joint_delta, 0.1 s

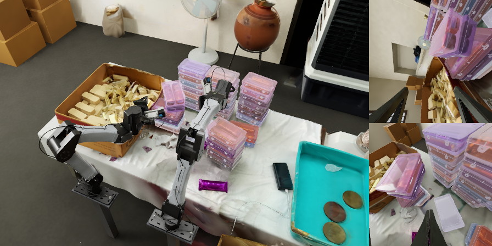R joints -3 123 123 -51 -43 -27, 537 -112 251, 49 66 -57, 71 -68 -18, 3. L joints -26 75 40 27 -34 68, 397 108 258, 98 14 -12, -7 -30 -95, 86. Camera -462 -466 1200, 63 28 -72, 41 -91 0

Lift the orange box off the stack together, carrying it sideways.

R523575587518433478499 L496571476628537637499
